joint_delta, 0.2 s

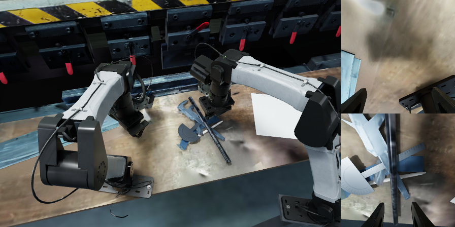R joints 53 127 116 -79 1 23, 260 32 96, 2 -2 -100, 50 -86 2, 39. L joints 2 68 50 -74 0 37, 166 315 98, -2 0 -100, -57 -82 2, 92. Camera -187 123 717, 57 8 -82, 14 -99 0

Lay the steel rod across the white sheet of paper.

R504506484520493504499 L499498500503498502500
